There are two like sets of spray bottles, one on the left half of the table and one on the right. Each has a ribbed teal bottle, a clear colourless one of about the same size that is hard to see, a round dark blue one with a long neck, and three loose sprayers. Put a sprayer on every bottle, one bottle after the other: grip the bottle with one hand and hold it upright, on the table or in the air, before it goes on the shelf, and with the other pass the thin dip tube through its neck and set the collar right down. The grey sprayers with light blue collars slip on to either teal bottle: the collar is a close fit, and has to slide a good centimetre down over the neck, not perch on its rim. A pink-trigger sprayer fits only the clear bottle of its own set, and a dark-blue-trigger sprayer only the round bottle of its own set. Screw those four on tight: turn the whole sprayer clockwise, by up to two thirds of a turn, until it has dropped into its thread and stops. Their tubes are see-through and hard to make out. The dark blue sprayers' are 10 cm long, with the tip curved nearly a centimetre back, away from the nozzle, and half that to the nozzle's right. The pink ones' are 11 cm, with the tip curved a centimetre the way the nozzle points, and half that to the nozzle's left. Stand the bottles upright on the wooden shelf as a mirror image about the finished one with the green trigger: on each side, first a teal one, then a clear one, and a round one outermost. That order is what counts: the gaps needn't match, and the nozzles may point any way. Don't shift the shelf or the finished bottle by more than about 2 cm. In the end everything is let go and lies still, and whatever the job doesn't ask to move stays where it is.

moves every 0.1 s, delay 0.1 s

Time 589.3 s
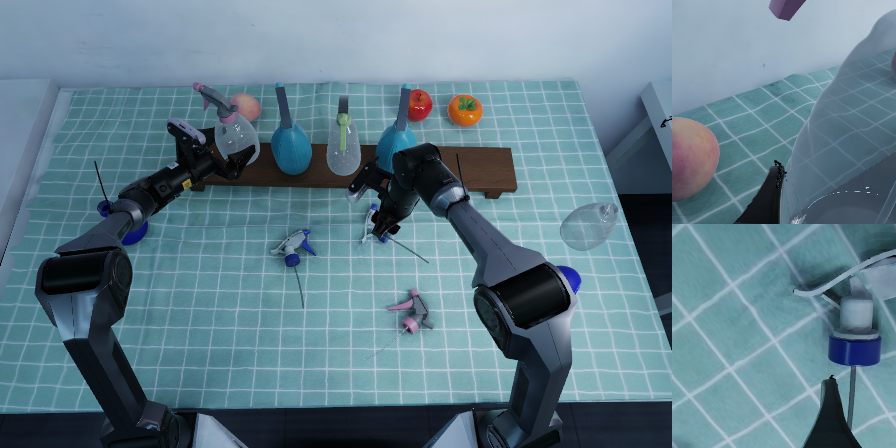C564 R526693344494600504556500583046 L446679387563520575578491438085

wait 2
R499509501 L499505499
R498518502 L499511499500501501490
R498528502499501499500 L499517499
R497533504 L499519499499500502490
R497534504 L498518499
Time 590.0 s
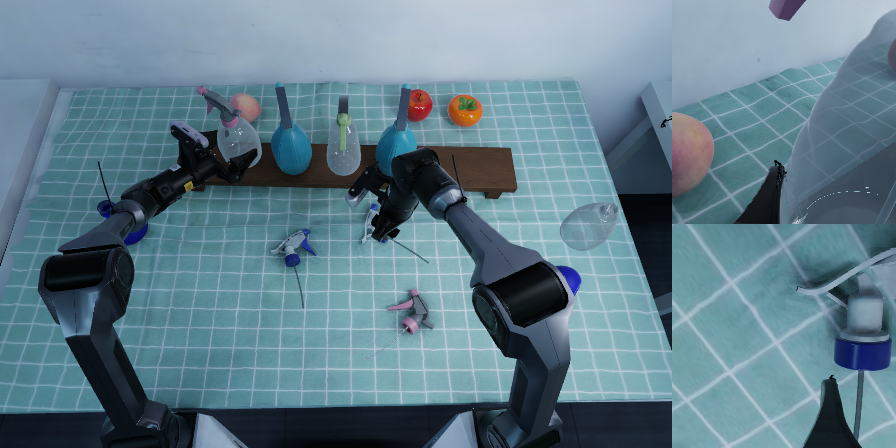C564 R526696343494600503556501583046 L447681387564521574576492436085

R497525504 L497512499
R497521504 L497511499
R497518504 L498511499
R498517503 L498510499
R498516502 L498509499
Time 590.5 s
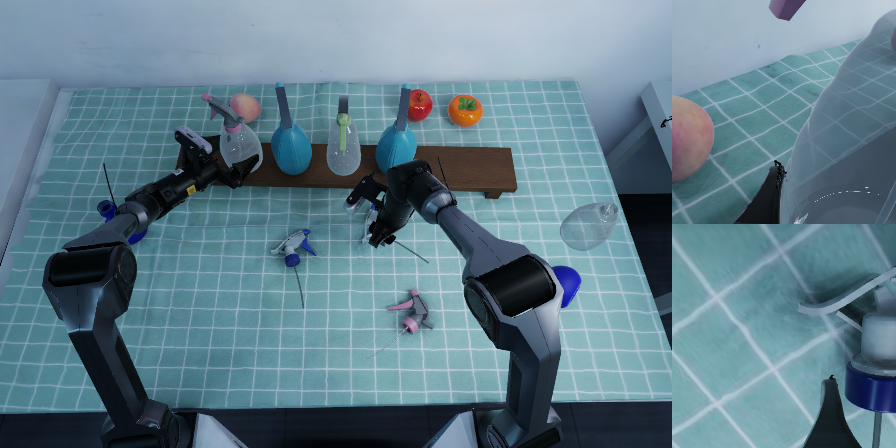C564 R525706344495600502556501583046 L447686386564522574576495435085

R498515502 L498508499
R498512502 L498506499
R498512502 L498506499
R499512502 L498507499
R498513502 L498507499
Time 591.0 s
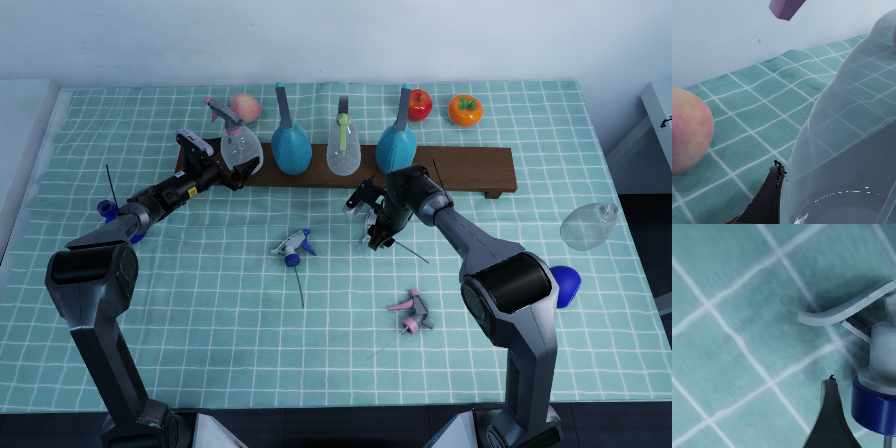C564 R525709344495600502556501583046 L447688386564522574576495435085

R499511502 L498506499
R499508502 L498505499
R499506502500500500460 L498505498
R499505502500500500460 L498505498
R499505502500500500468 L498505499
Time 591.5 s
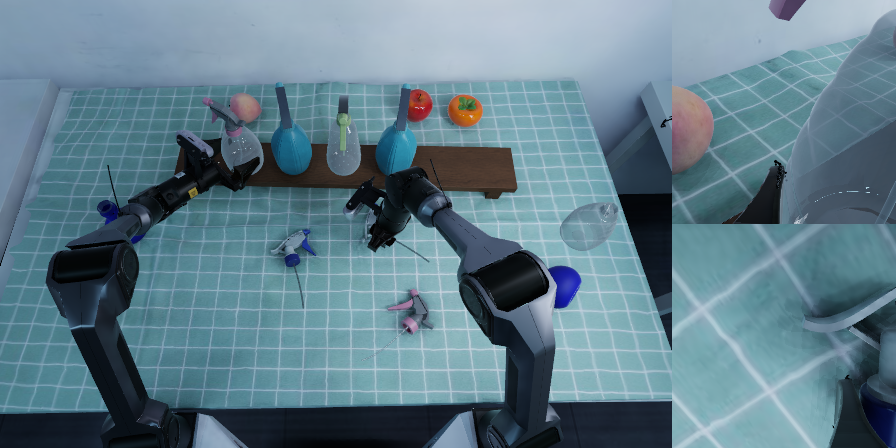C564 R525711344495600502556501583033 L447689386564521574576494436085

R499505502500500500468 L498504499
R499505502500500500468 L499504499
R499504501 L499504499
R499504501 L499504499
R499504501 L499503499
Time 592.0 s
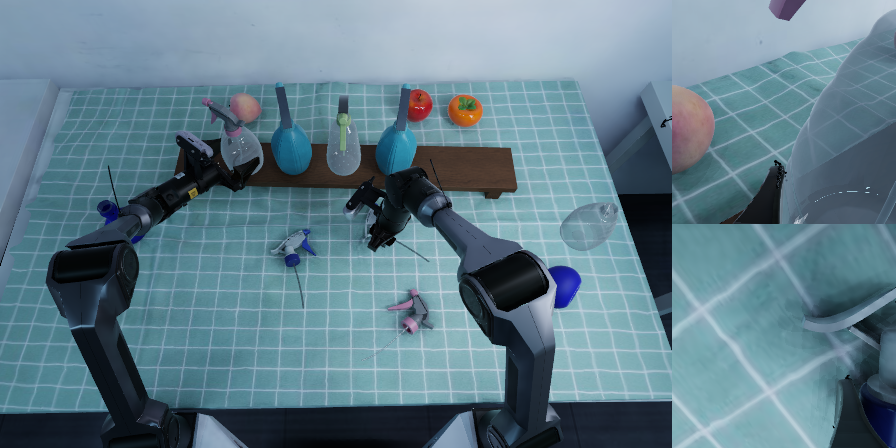C564 R525711344495600502556501583033 L447689386564521574577494436085

R499504501 L499503499
R499503501 L499503499
R499503501 L500503499
R499504501 L500503499
R499504500 L500503499
R500503500 L499503500
R500504499 L500502500
R500504500 L500502500
R500503500 L500502500
R500503499 L499502500
R500503499 L499502500
R500503499
R499495499 L500502500500500501516
R499488498500501500490 L500502500500500501516
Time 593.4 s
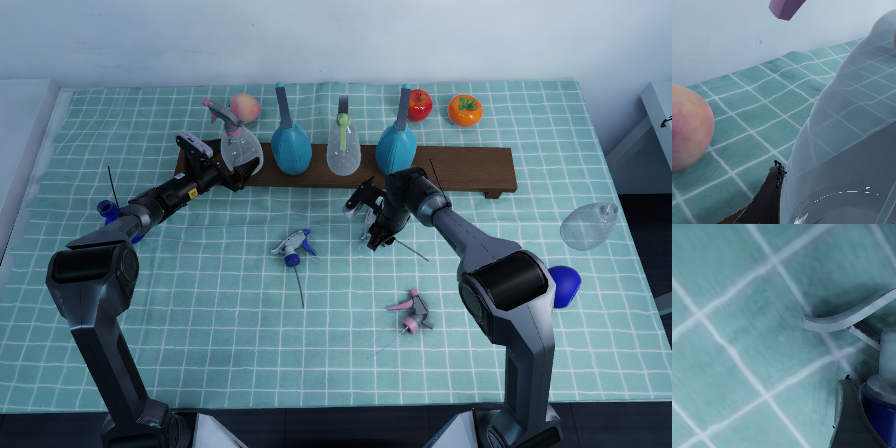C564 R525711345495600503556500583033 L447689386564521574577494436085

R494478494499506500490 L500502500500500501513
R489468489499510500490 L500494502
R483464484499516500490 L496486499504500499500
R480464480500521500490 L492484494503501499500
R479471477500524500490 L485478484503501500500
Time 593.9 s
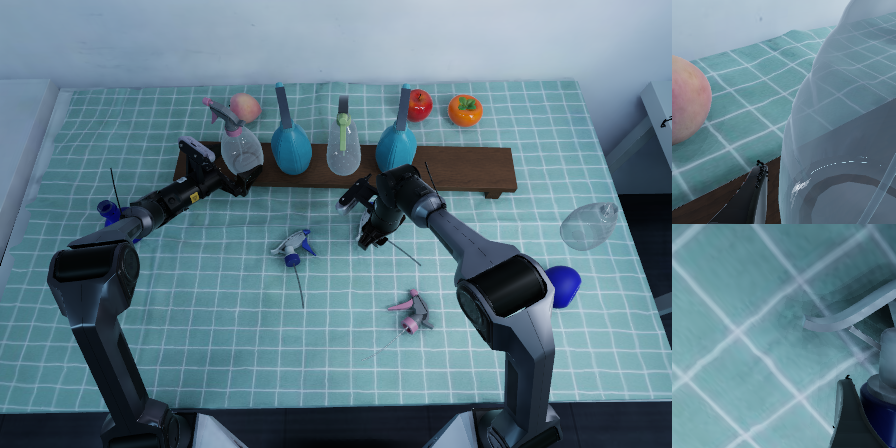C564 R520706342496600502566501575033 L446693385563525574577492437098

R479477476500525500490 L478472476504501500500
R487483482500517500490 L484474482504501499500
R490488481500516500490 L488469482503499500460
R491491480500517500490 L491464479503498501460
R492491482500516500490 L493465480502497501460
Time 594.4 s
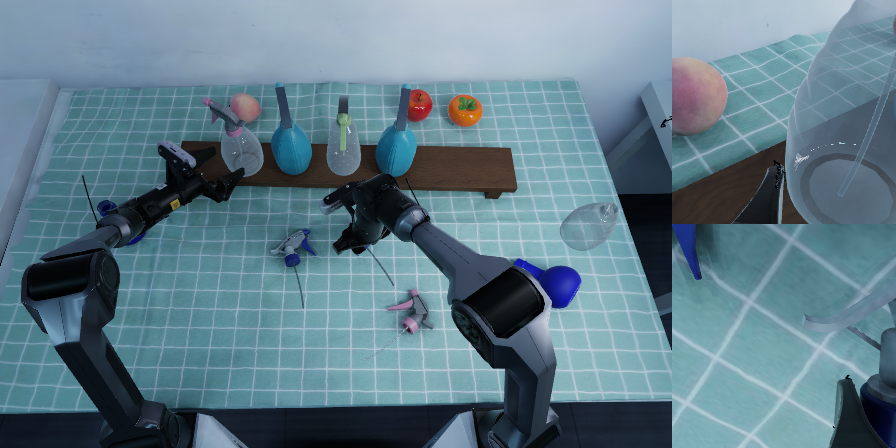C564 R512702334497600503584501555033 L439686377562525574578493438076

R489493480500518500490 L496463482501492503479
R487494479501519501490 L501462483500488505492
R490494483502516501490 L502467486500488505500
R488494482502518502490 L507467487499486504500
R486495479502520502490 L509467486498482504500
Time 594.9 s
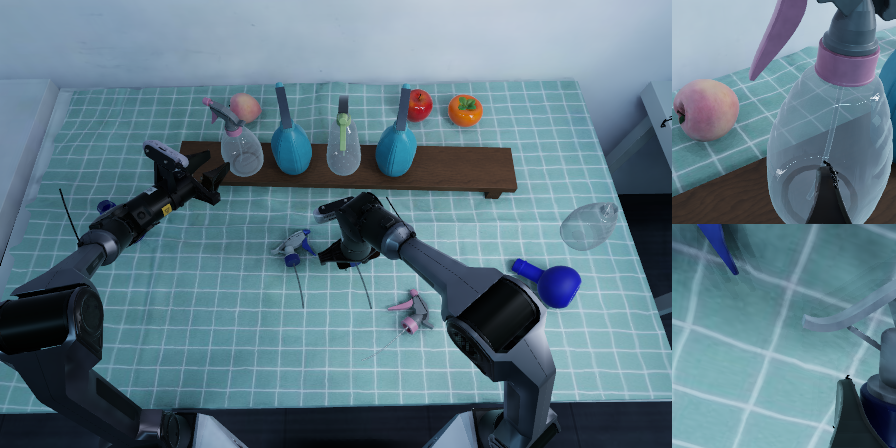C564 R507703325499600502594500533033 L439673370551530581585498447046

R485496475502524502490 L511470488495479503500
R484496473503525503490 L512473491494478502500
R486499476503523503490 L514484496491478500500
R488502480503521503490 L517493499489479499500
R493505487502514502490 L521500501488484498500
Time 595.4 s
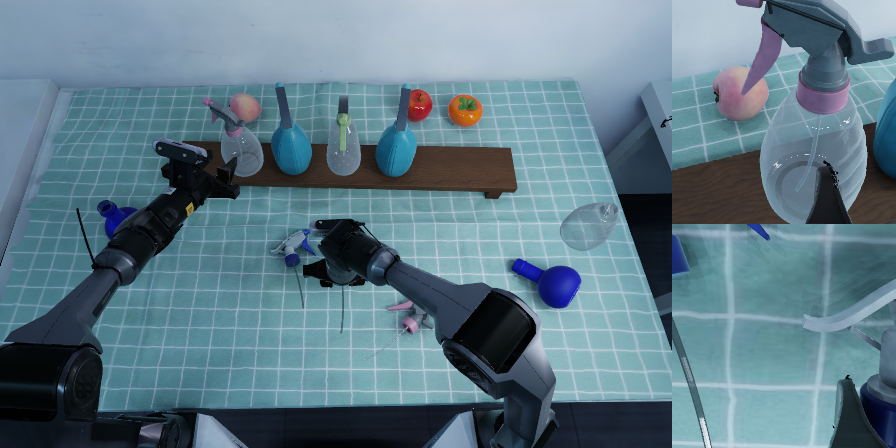C564 R501706315499600505600500503033 L444666365526541587596500472046

R497505494502508502490 L522501502489490498500
R500505498501503501490 L521502502491494498500
R502505499 L518504503492496498500
R502502499 L512501503495497498500
R503500499 L510499502497499499500
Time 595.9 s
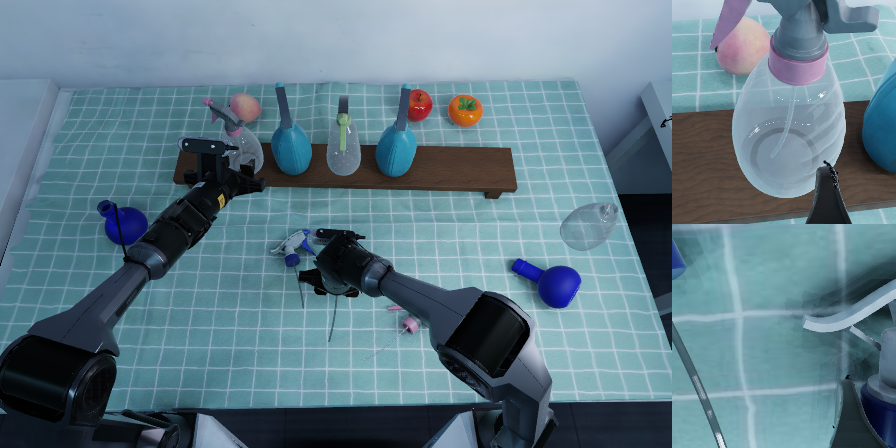C564 R499710313498600506600502493033 L452669365514554583599496486046

R503499500 L511498502498500499500
R503499500 L512498502498501499500
R503499499 L512498502498501499500
R502499499 L512498502498501499500
R503499499 L511498502
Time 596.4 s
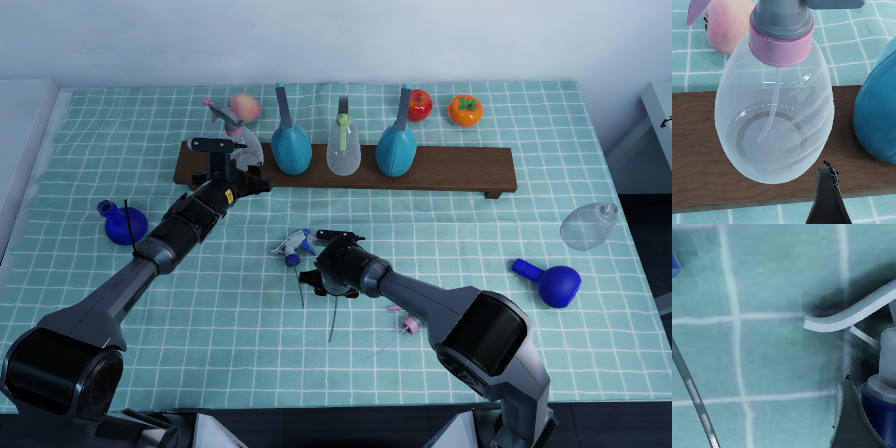C564 R499711313498600506600502493033 L455672365514558580599495487046

R503499499 L510498502499501498500
R503499499 L508496503
R503499499 L506494503
R503499499 L505492503
R503499499 L505492503
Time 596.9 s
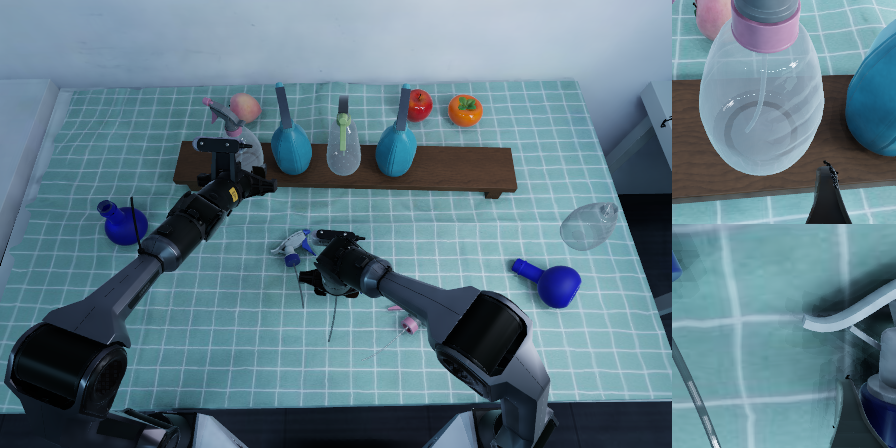C564 R499711313498600507600503493033 L456673365514561578599493487046

R503499498 L505492503
R503499498 L504492503
R502499498 L503494503
R502499499 L502496502
R502499499 L502498501
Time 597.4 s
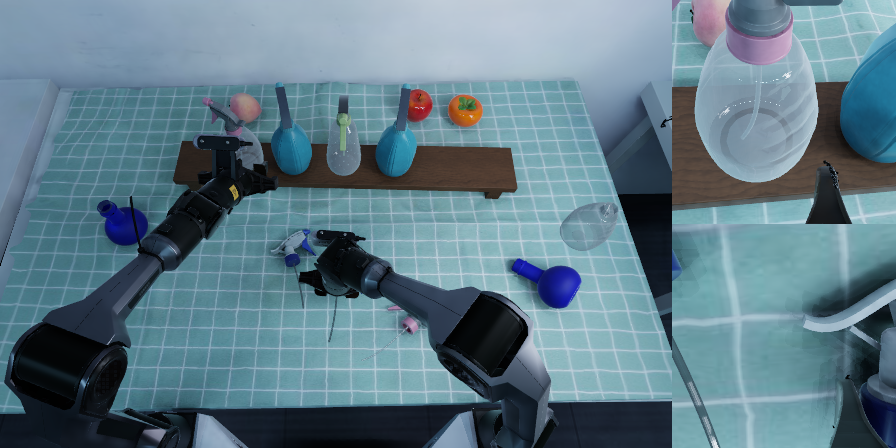C564 R499711313498600507600503493033 L457672365515560579599493487046

R502499499
hold
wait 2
R500499500500501500518 L494503493498499503500
R500499500500501500518 L489506487496498506500
R500499500500500500515 L481510476493498509500
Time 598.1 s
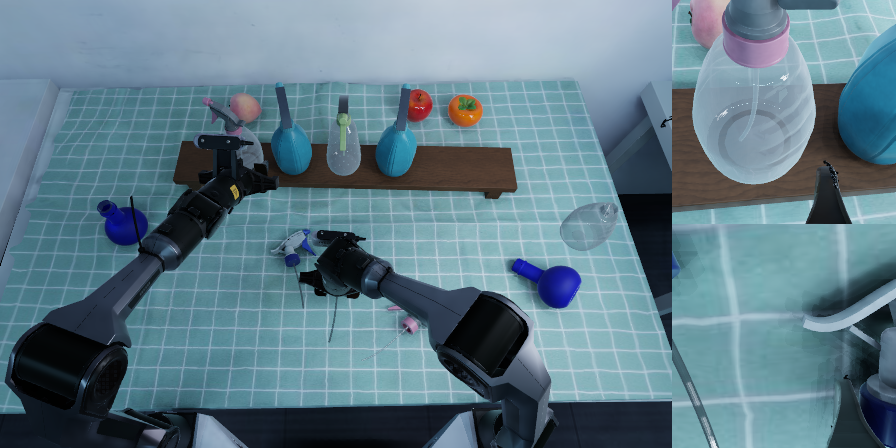C564 R499711313498600507600503493041 L457672365514560579599493487046

L474513466490497511500
R499498501 L479510472491498509500
R499493501 L478509470490497510500
R499487500 L476509466489497511500
R499485500 L478509467490497510500
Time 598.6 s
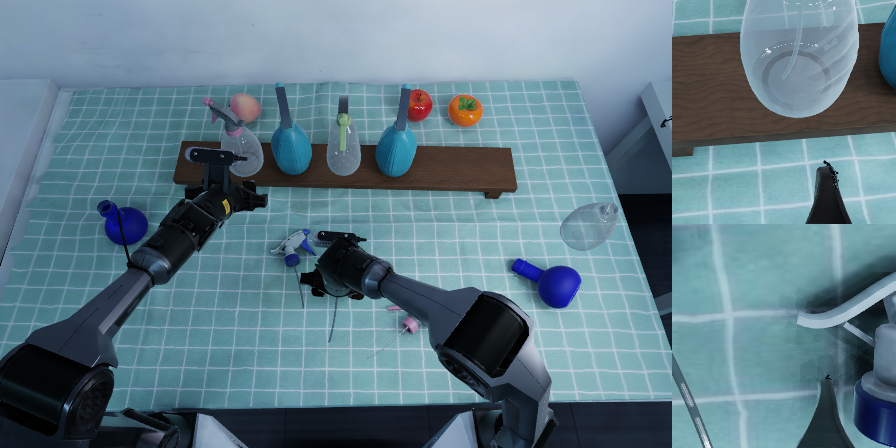C564 R500711312499600506600502493049 L450675355504570572599504490046

R500474501 L478508464489497511500
R501464501501499500500 L479507461487497511500
R501469501 L483505467489498509500
R512471504501496498540 L488502469489498507500
R524474506502493497540 L494499469488498506500
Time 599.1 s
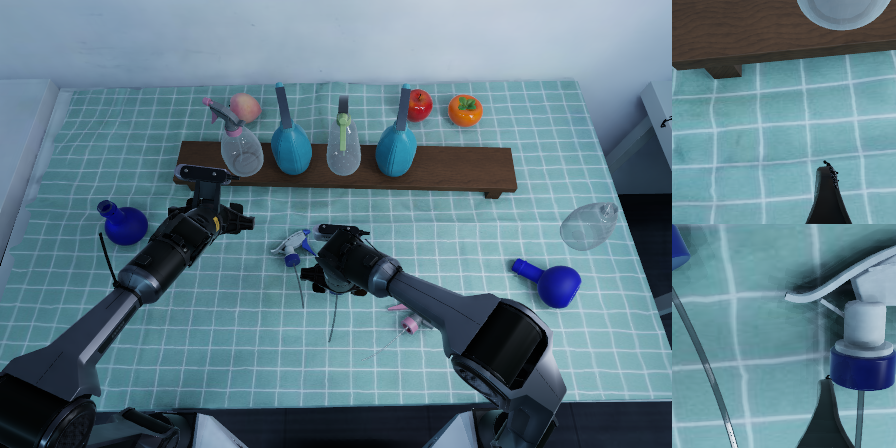C564 R501701311500600506600501493056 L443677343492579561599515493046

R527476508502493497537 L496498471488497505500
R533481509502492496518 L504494476489498502500
R538487509501491495507 L512490481490498499500
R543490509500490494500 L518488483491498498500
R532493507500492495500 L514492486493499498500
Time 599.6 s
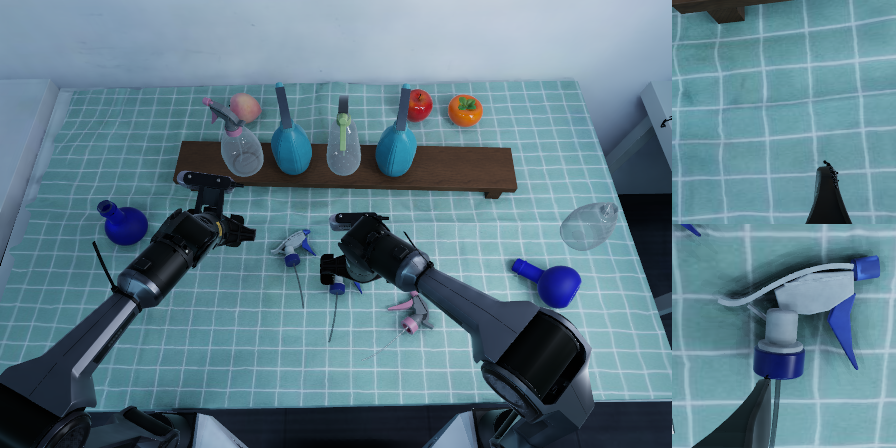C564 R513693315503600508600496503099 L445674334488586549598517493046

R532494507500491495500 L518494490493499497500
R535494508500490495500 L524495493493499496500
R542494510500489494500 L532493495493500495500
R532495507500492495500 L524496495494500496500
R532496508500491495500 L524498496494499495500
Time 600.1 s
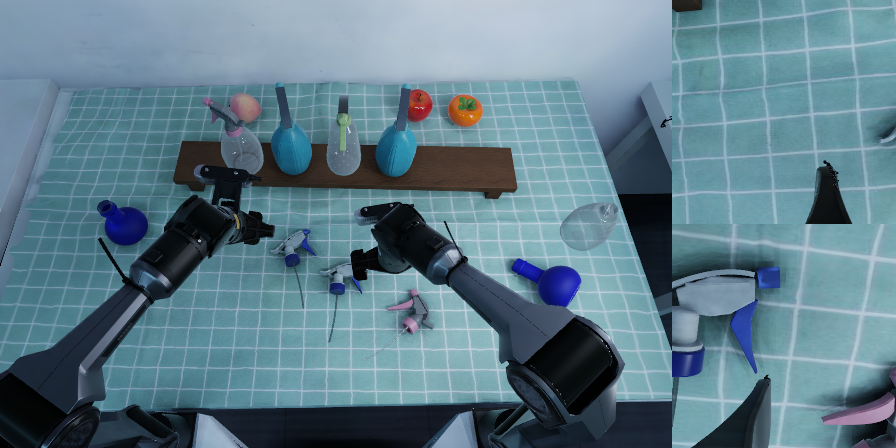C564 R527690318509599508598490515099 L455670332493590543599512492046

R535497508499490495500 L528499496494499494500
R542497510498488494500 L534499497494500493500
R532497507499491495500 L526500497495500495500
R533498507498490494500 L526502496495500495500
R536499508498489494500 L528503495495499495500
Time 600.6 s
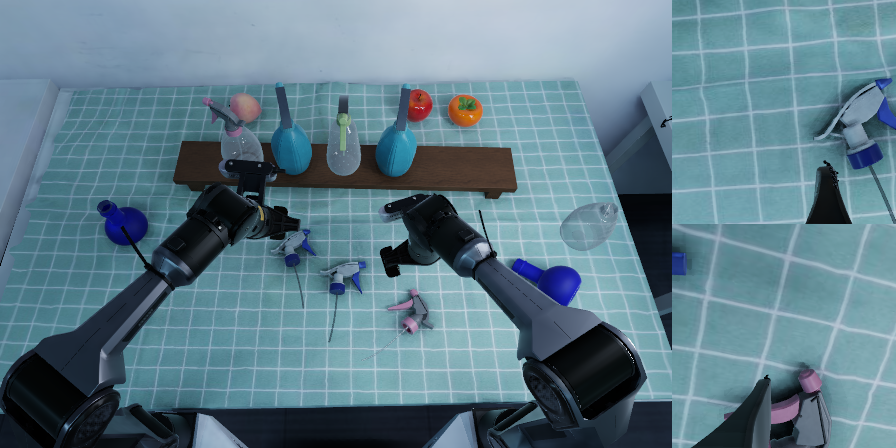C564 R540689321514599508595484526099 L466669333500592539599504491046

R543499510497488493500 L533503495494500494500
R532499507498491495500 L525503495495500496500
R532499506497490495500 L525505493494500496500
R536499506496489495500 L527508491493500496500
R543500507495488494500 L532509490492500496500
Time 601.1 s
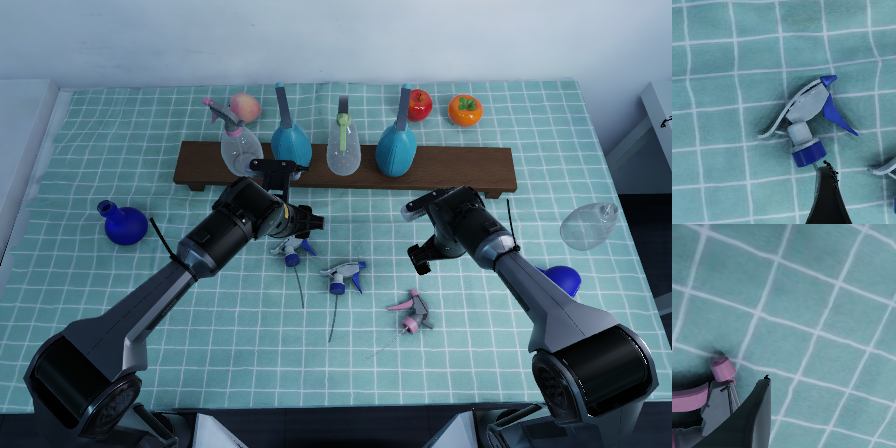C564 R555689325521598507589478539099 L478670332507594535599496490046

R533500505496491495500 L524508491494500497500
R533500503495490495500 L522510489493499498500
R536501502494490495500 L523513487492499498500
R543502502493488495500 L527517485491500498500
R533502501495491496500 L520514487493500499500
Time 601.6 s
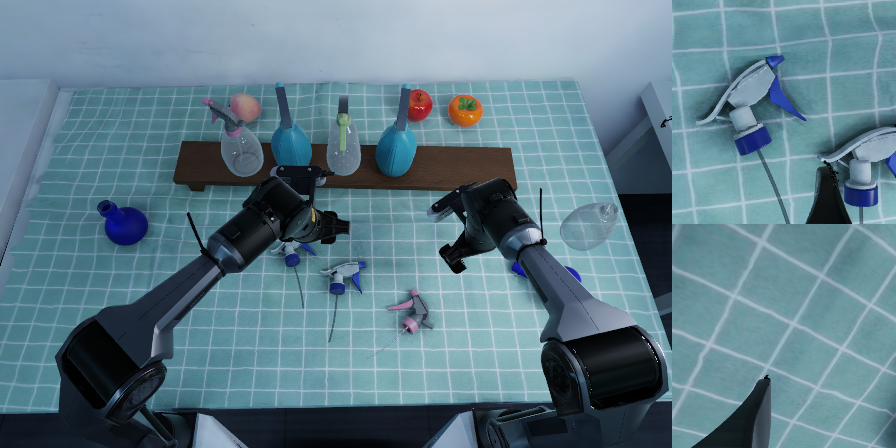C564 R570688327526596504582476552099 L490674329511595528599491490046

R533502499494490496500 L516516484492500500500
R536503497492490496500 L514518482491499501500
R543504495491488495500 L515522479490499501500
R532504496493491496500 L511517483492499501500
R530503494493491497500 L507517482492499503500
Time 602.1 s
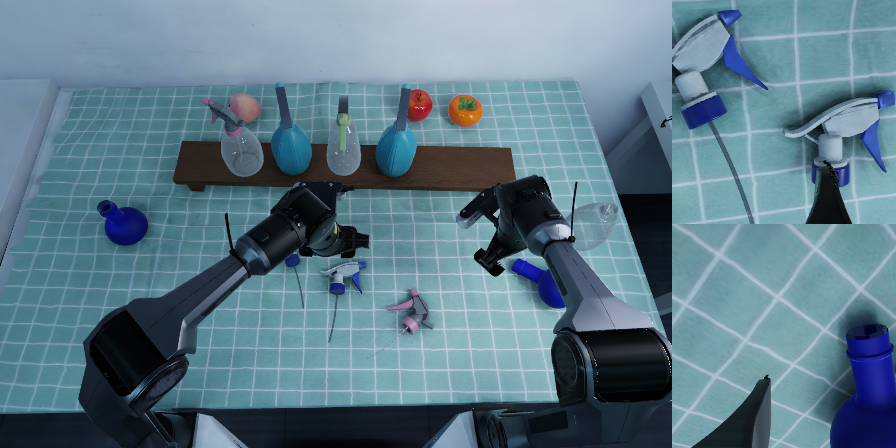C564 R585688326531595500573476565099 L497681324511598518599490491046

R529503492492491498500 L503518482492499504500
R530503490492491498500 L501519481492499504500
R526502490493492498500 L500517483493499504500
R520502492494494498500 L498515484494499504500
R516502493495495499500 L497514485494500504500
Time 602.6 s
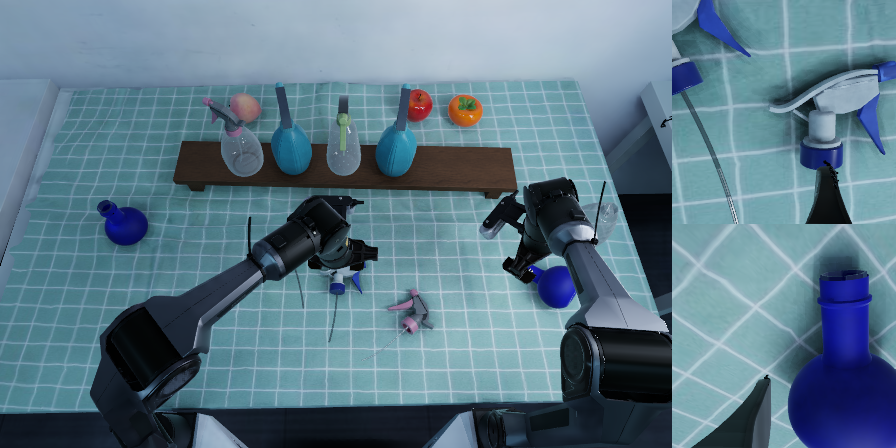C564 R596688323534594496565480574099 L500686319509599512599492493046

R514501494496496499500 L495513486494500504500
R512501494496497499500 L494512488495500503500
R510501495497497499500 L494511488495499503500
R509501495497497500500 L495510488495499503500
R509501495497497500500 L495509488495499503500
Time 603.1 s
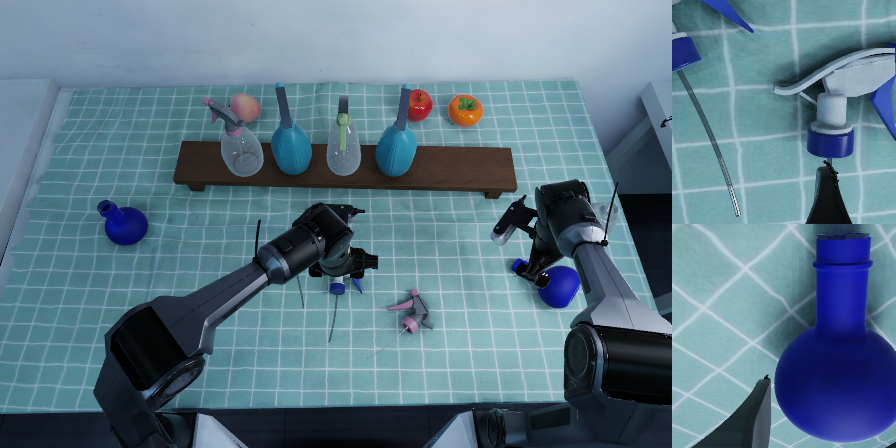C564 R601688321535593493561482577099 L500690316506599509600494493046

R509501495497497500500 L495510489495500503500
R506500496 L495508491496500503500
R504500498 L495507492497500503500
R502500499 L496505493497500502500
L495504493497500502500
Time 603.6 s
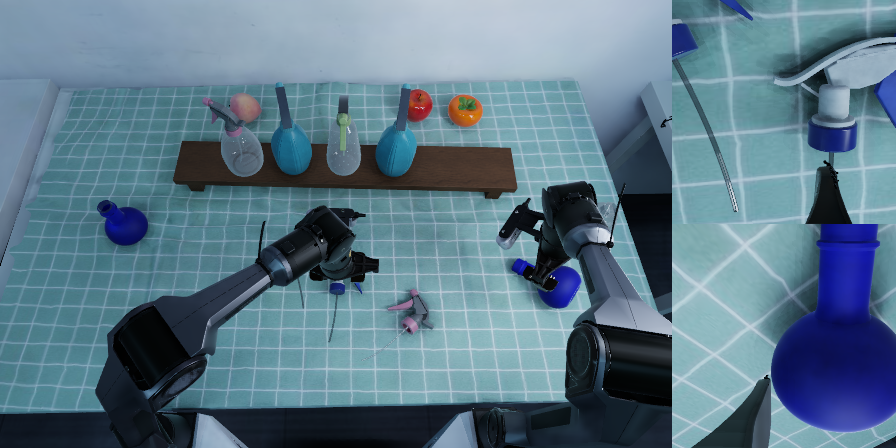C564 R603688320536593492559484579099 L500691315505600507600495493046

L495504494497500502500
L495504494497500502500
L496503495
L498502497
L499501499
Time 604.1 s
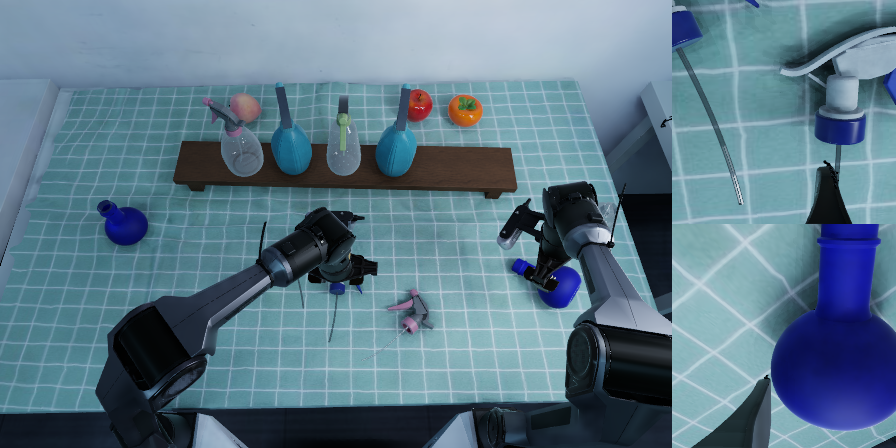C564 R603688320536593491559485579099 L499692314504600505600496493046

hold
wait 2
R503506498497501500500 L500509501499500501500
R506512496494502499500 L500519502498500502500
R510523492490504499500 L500531503497500503500
R511528491488505499500 L500537504496500503500
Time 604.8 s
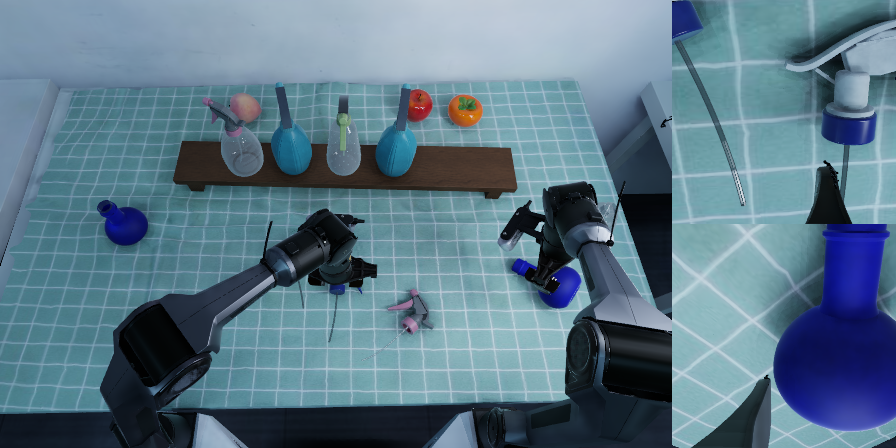C564 R604690319536592488559488580099 L498696313501600502600499494046

R509523493490505499500 L501530505
R509521493491504499500 L502524506
R509519494493503499500 L502519506500500499500
R508518495494503499500 L502516506
R506514497496503499500 L502512505
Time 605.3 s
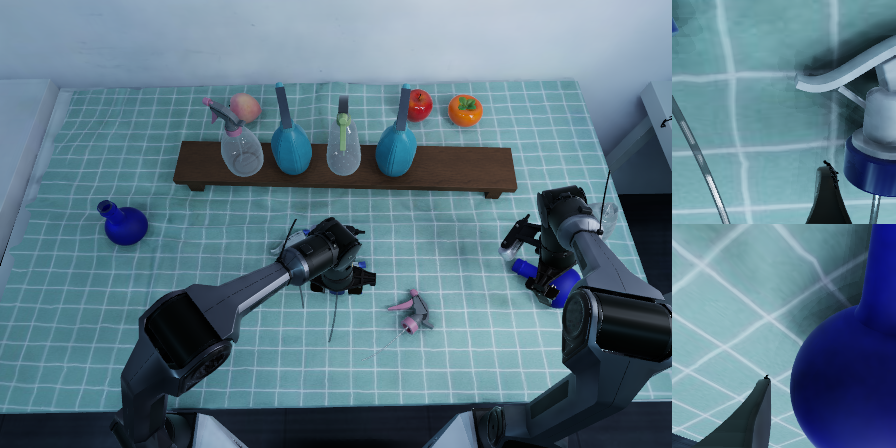C564 R608699315536589473563498578099 L498707312497600497600502493046

R505512498498502499500 L502509505
R504511499 L502507505
R504511499 L502506505
R503512499500501500500 L501505505
R502511500 L501504505
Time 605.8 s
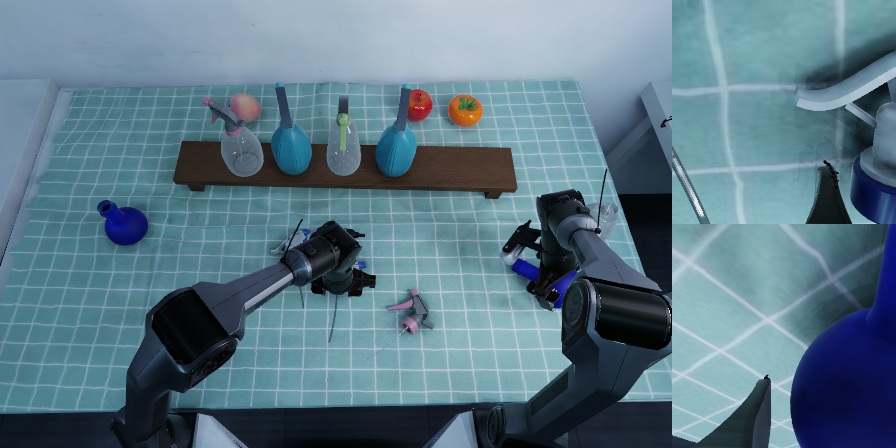C564 R610703314537588469564500577099 L498711312497600497600502493046

R502510500 L501503504
R502511499 L501501504
R502510499 L502500504
R501508500 L502500505
R500506501 L502500505
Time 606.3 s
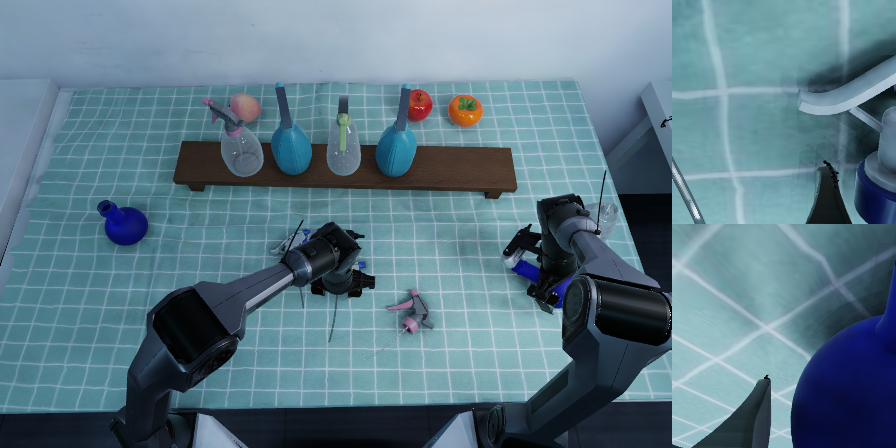C564 R611705313536588468564501576099 L498712312497600497600502493046

R500505502500500500460 L501500504501499499460
R500504502500500500460 L501500503501499499460
R499503501500500500460 L501500502500500499467
R499503501501500500460 L501499501500500500467
R499503501501500500460 L500499500500500500467
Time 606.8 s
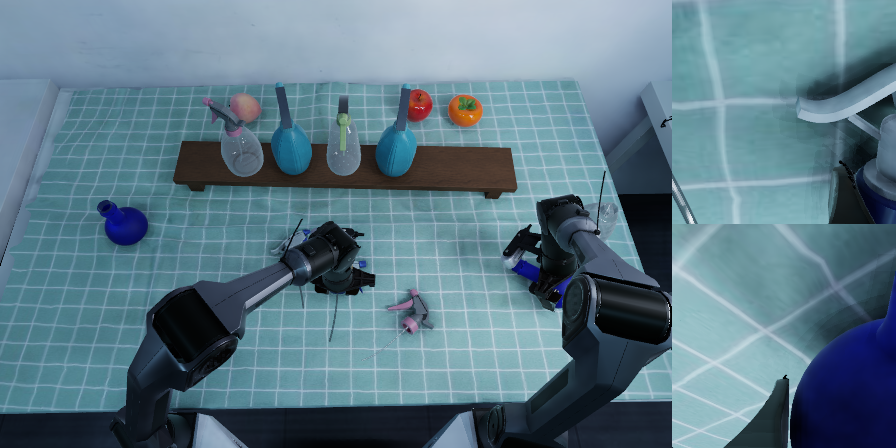C564 R611706313537588468565501576084 L498712313499600498600501493033

R499502501500500500460
hold
R499502500
R499502500
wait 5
R499494500 L500492501
R498486501501500500490 L500485502501500500490
R494476504506499500490 L498476509505499498490
R489467508510498500490 L495469515509499497490
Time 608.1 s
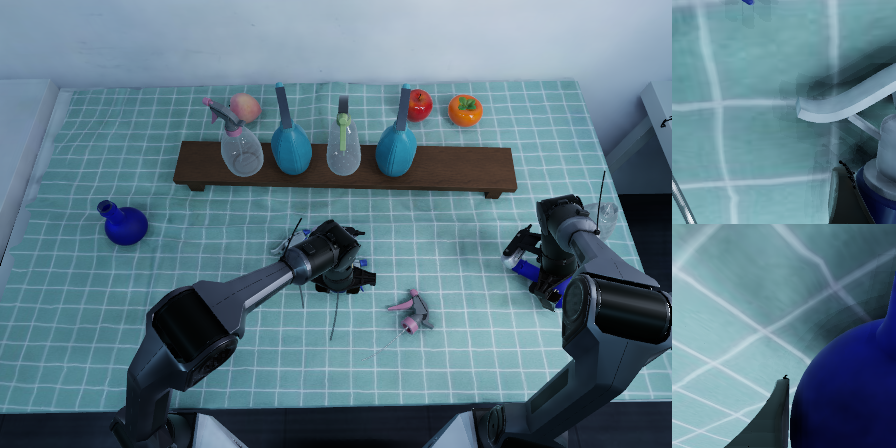C564 R611705313537588469565500576084 L499710314499600498600500493033

R483466513517497500490 L492467526516498495490
R478470515520496500490 L490469534520498494490
R476478519523496500490 L490471539522498493490
R476481524525497500490 L491471540523498492490
R483486519519498501490 L493479529517499494490
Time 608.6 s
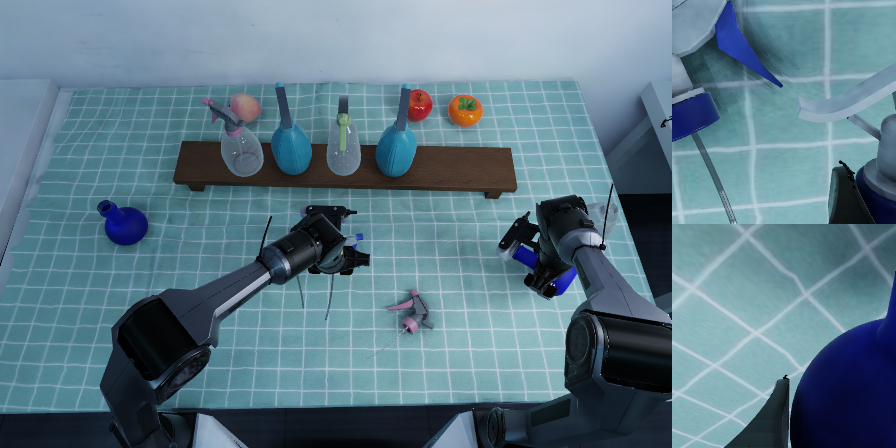C564 R605696318538592491561482577084 L496699324506598519600495494033

R484488520519498501490 L495477528517499494490
R483488523521497502490 L495474529519500493490
R486489519517498501490 L496478524515500494490
R484488524519497502490 L497474526517501493490
R482488527521497503490 L497470528518502493490
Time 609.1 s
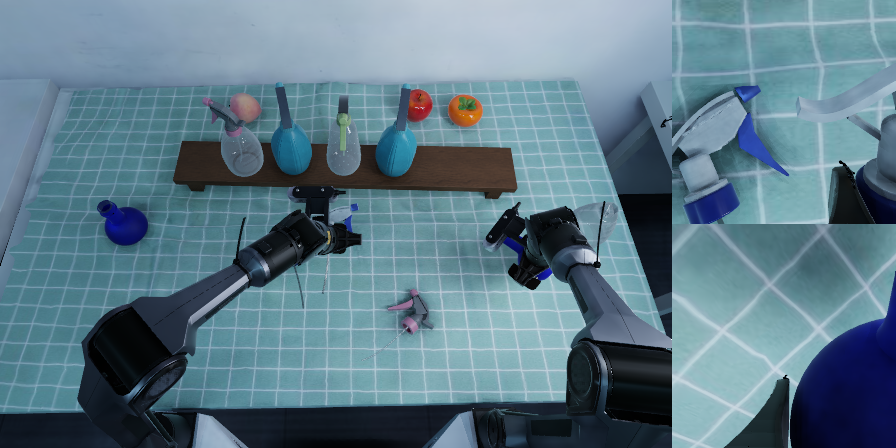C564 R598694325536592514560465572084 L494690335514590541599488492033

R485489522518497502490 L498475522515502494490
R481488525519496504490 L499470523517502493490
R478488529520496505490 L500466524518503492490
R481489524517496505490 L501472519515503493490
R477488526518496506490 L502468520516504493490
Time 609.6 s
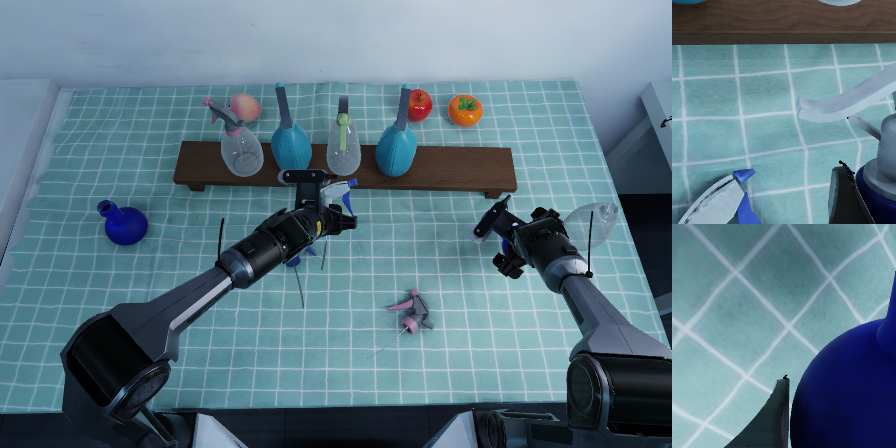C564 R591694334530588536560453565084 L494680345522578558598483486033

R473488529519495508490 L503464520518505492490
R478488524516496507490 L502470516515504493490
R474489525517495508490 L504466515516505493490
R469491525517494510490 L506463515517507492490
R473492521514494509490 L505469512514506493490
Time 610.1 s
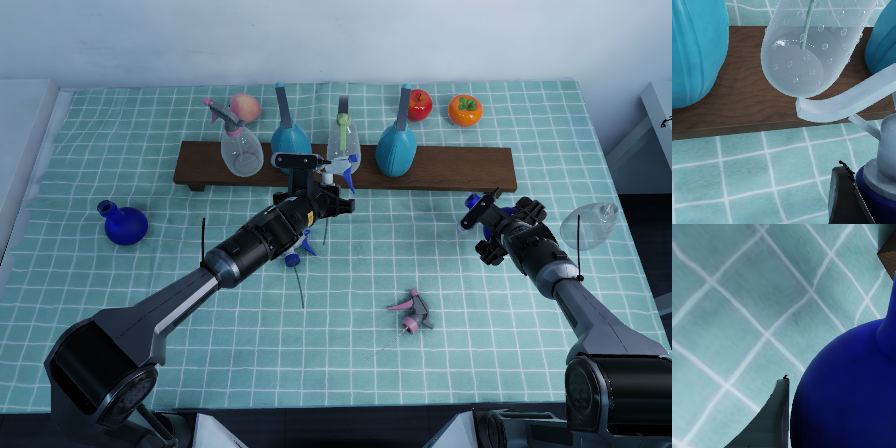C564 R582693343519582555562447558084 L495670352532563571595478477033

R469492521514493511490 L507466511515507493490
R465492522514493513490 L508463510516509493490
R470492519512494511490 L508468507514508494490
R466492518512494512490 L509466506515509494490
R462491518512493514490 L511463505516510493490
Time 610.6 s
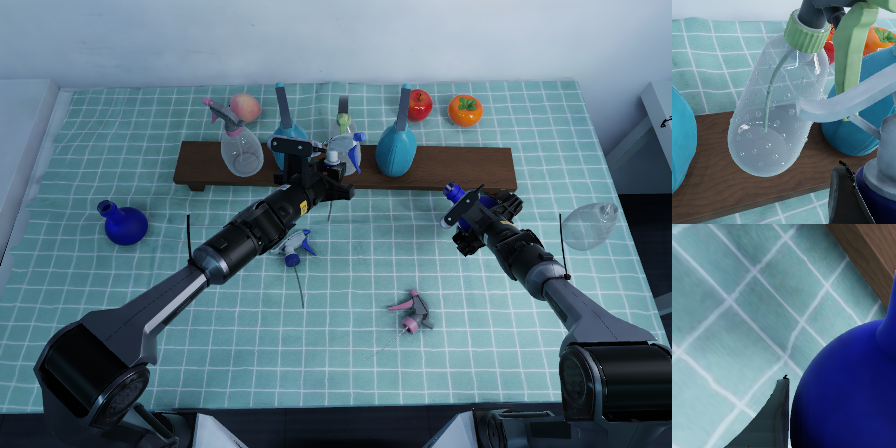C564 R570693350502573568565447555084 L498658357544546577590476464033

R467491515510494513490 L510468503514509494490
R464491514509493515490 L511466501515511494490
R461491513509491516490 L513464500516513494490
R467491511508493513490 L511469499513511495490
R463490509508492515490 L514468497513512495490
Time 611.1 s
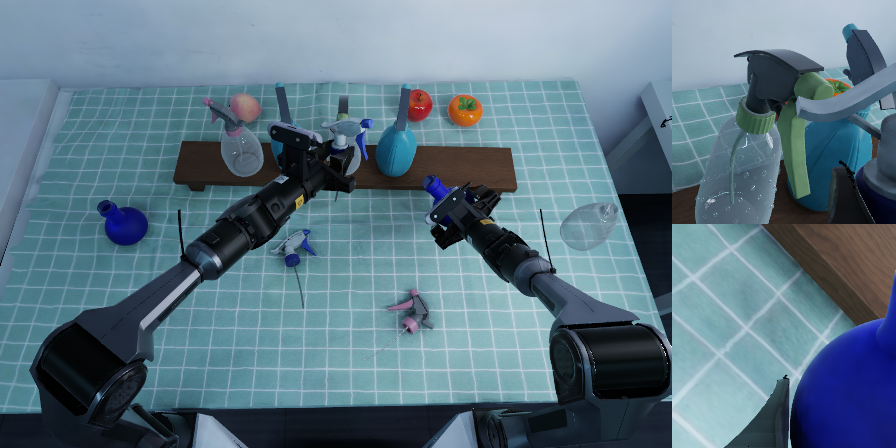C564 R556693355483565574570455555084 L502648359556528578583478448033

R460489509508491517490 L516466496514514494490
R468489507507493514490 L513472497512512495490
R464488506507492515490 L515475495512514495490
R460487505507491517490 L516477494512515496490
R468488504505493515490 L513482495510512496490
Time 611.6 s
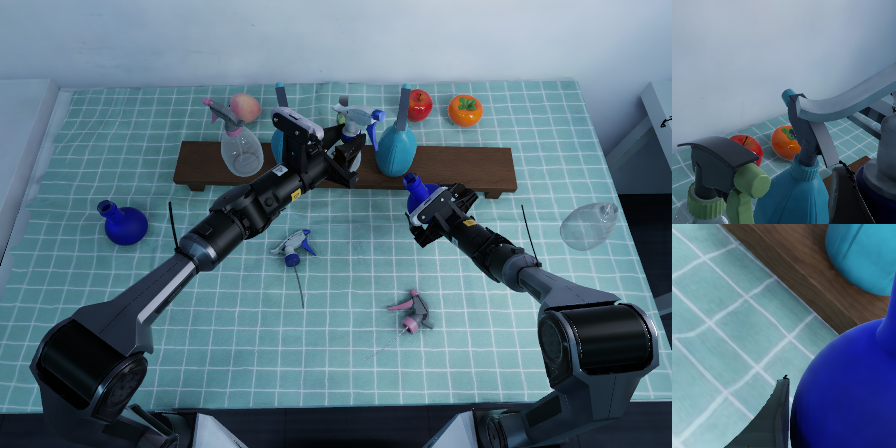C564 R543693357463554575572466560084 L507637359570513571572484432033

R466486504505492516490 L515482492511514497490
R462484504506491518490 L516482491512516497490
R457482503506490521490 L517483489513519497490
R457480503506490521490 L516486488512519497490
R468480504506492516490 L512490490509515497490
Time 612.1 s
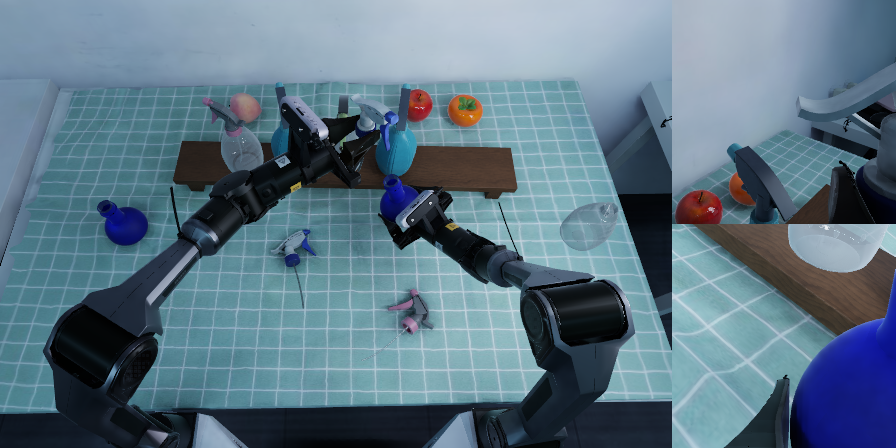C564 R528693356443542571572483567084 L513631357583500556556493417033

R473480504506493514490 L508494492506511498490
R477481503505494512490 L505496494504508499490
R479481503505495511490 L504496495503507499490
R482482503505495510490 L503496495503506499490
R485483504505496508490 L503497496502505499490
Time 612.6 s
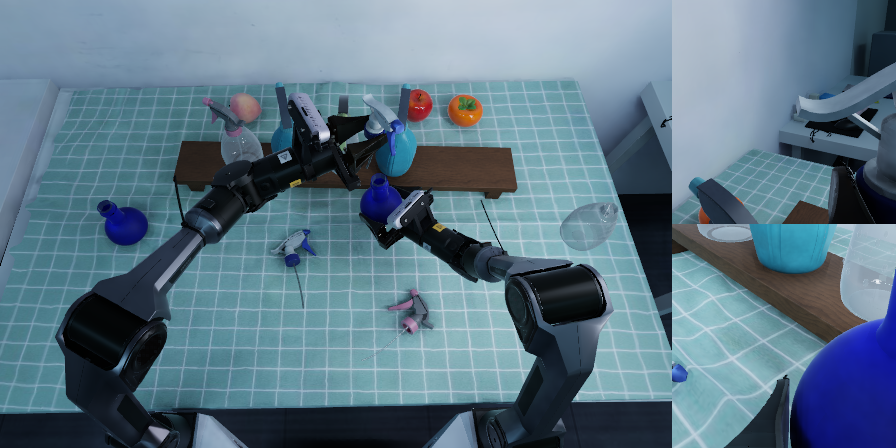C564 R518692355431530566568495573084 L516629354590495544544499410033

R487483504505497507490 L502498497501503499490
R488484503505497506490 L501498498
R488483503505497507490 L500498499
R489483504504497507490 L500498499
R491484504504498506490 L500498499
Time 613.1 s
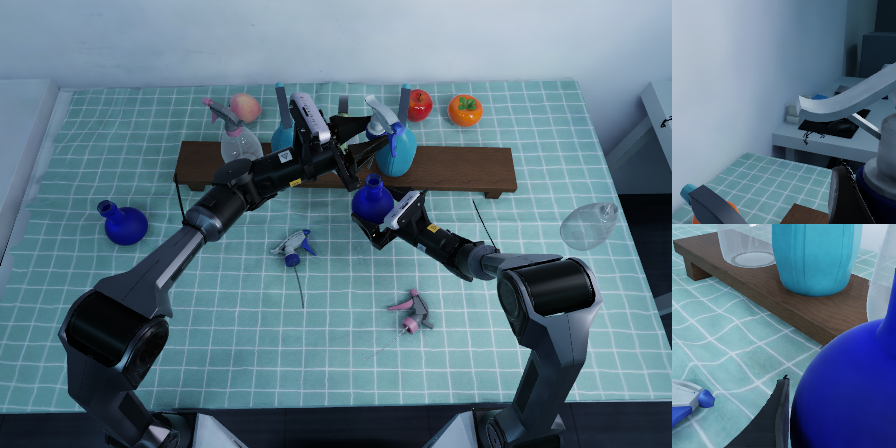C564 R514691355426524563565501576084 L517629354591494542542500409033

R493485504505499503490 L500498499
R495486504505499502490
R497486505505500501490
R498486506505500501490
R498486506505500501490
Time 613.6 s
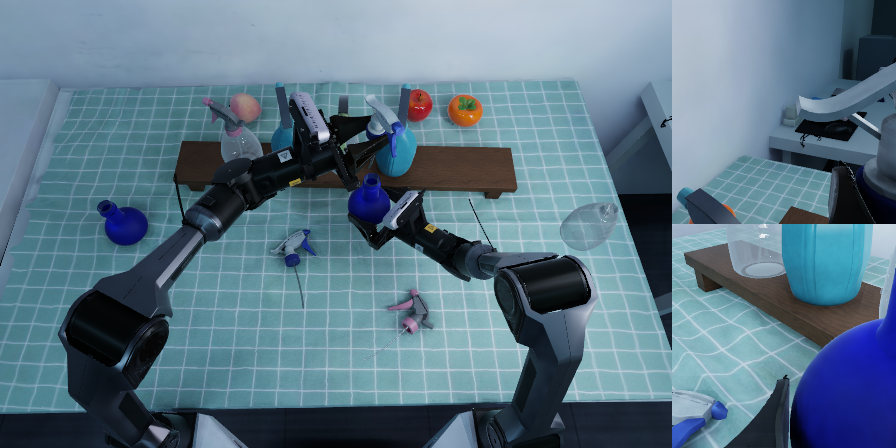C564 R512690354425522562564503577084 L517629354591493541541500409033

R499488505504500501490
R499491502503500501490
R500494501
R500495501
R500497501
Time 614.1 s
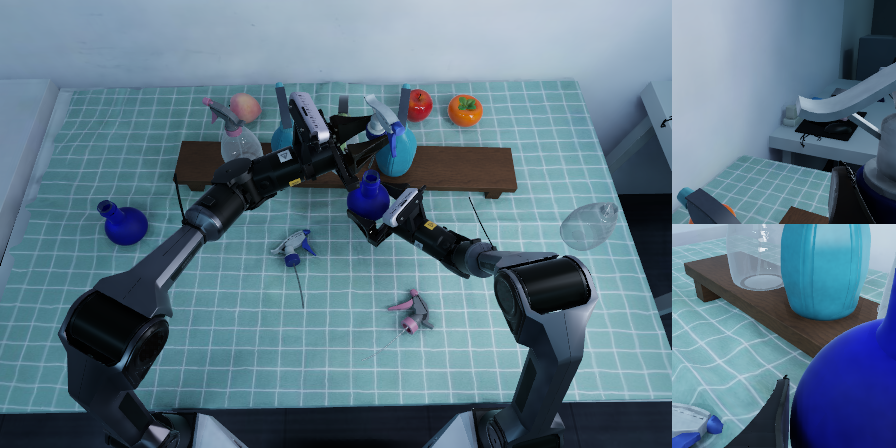C564 R512688356424519563564501577084 L517629354591493541541500409033

hold
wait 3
L502503500
L503506500501500501490
L506512500
L507516500502500501490
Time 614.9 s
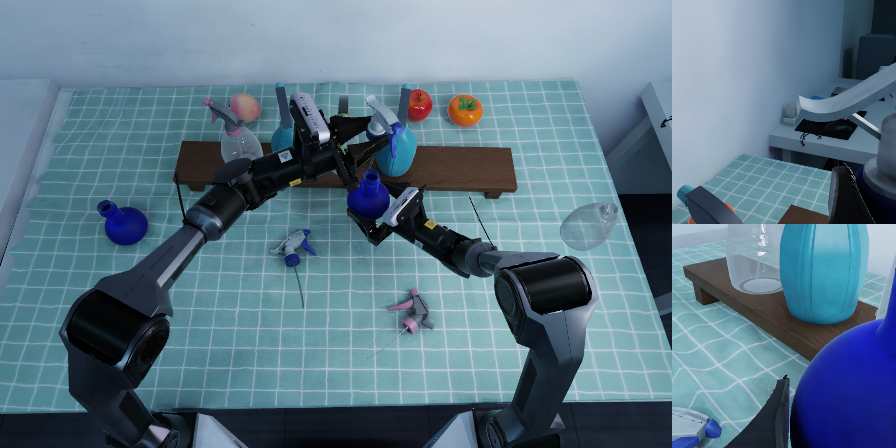C564 R512687356424518563564501577084 L517630354591494541541500409033

L506521500
L506524498
L504530498
L502534498
L501538499
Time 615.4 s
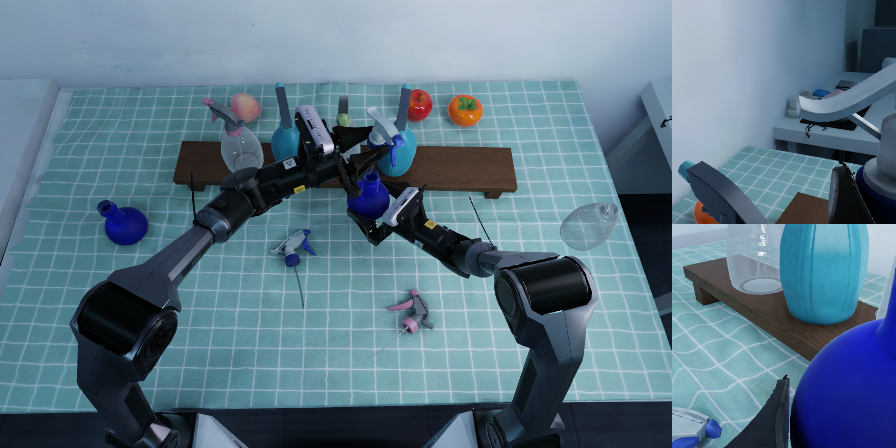C564 R512687356424518563564501577084 L518638355591494541542502409033

L500541500
L498540501
L497539501
L496531501
L496524501
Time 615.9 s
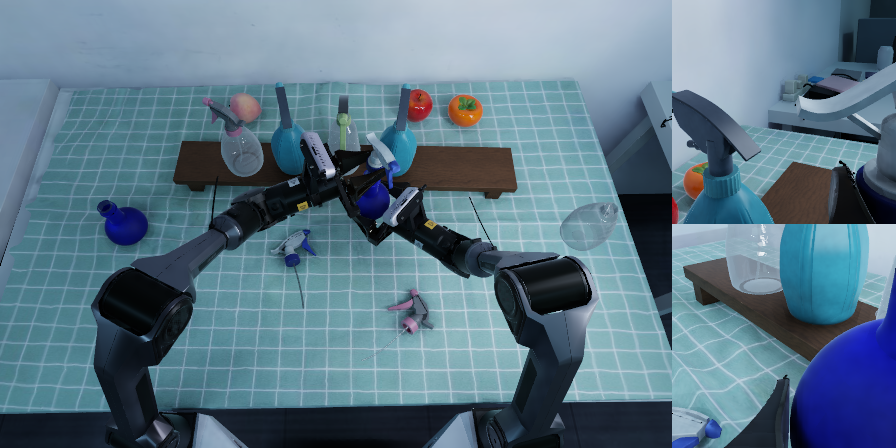C564 R512687356424518563564501577084 L518654355591495540540502408033

L497517501
L498513501
L498511503
L498510504
L496509502500499500490
